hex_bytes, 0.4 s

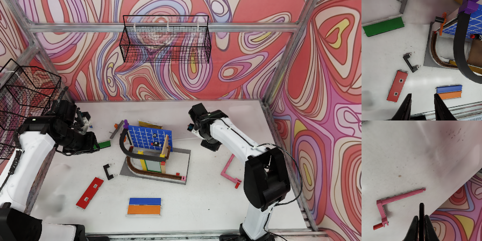R 156 727 487, 36 87 34, 44 -48 76, 6. L -327 652 402, 19 94 28, 98 -20 1, 28. Camera 872, 0 77 64, 100 0 0

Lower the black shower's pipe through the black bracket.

88268D6778038714B0FFF800800800800800800ABA
